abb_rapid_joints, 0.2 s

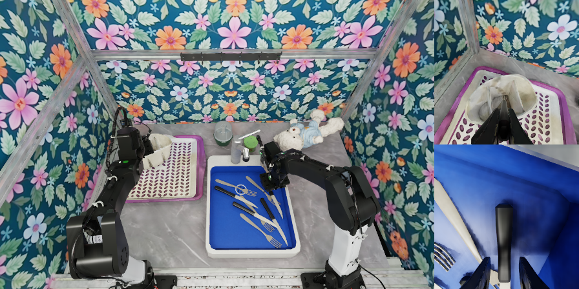R joints 24 111 76 -46 1 9, 351 -151 30, 12 4 -99, 26 -97 0, 32. L joints 6 86 61 -3 -5 -12, 460 362 213, 86 17 -49, 26 -95 14, 10. Camera -109 70 892, 63 0 -78, -1 -100 -1
T_ROB_R: MoveAbsJ [24.2,110.6,75.7,-46.4,0.5,9.2], vmax, fine, tool0;
T_ROB_R: g_MoveTo 32.3;
T_ROB_L: MoveAbsJ [5.6,86.4,60.9,-3.4,-4.9,-12.2], vmax, fine, tool0;
T_ROB_L: g_MoveTo 10.1;

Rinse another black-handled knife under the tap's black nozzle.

T_ROB_R: MoveAbsJ [24.1,111.0,74.0,-45.2,0.5,8.7], vmax, fine, tool0;
T_ROB_R: g_MoveTo 31.9;
T_ROB_L: MoveAbsJ [5.3,87.5,59.2,-1.2,-4.7,-12.7], vmax, fine, tool0;
T_ROB_L: g_MoveTo 0.0;
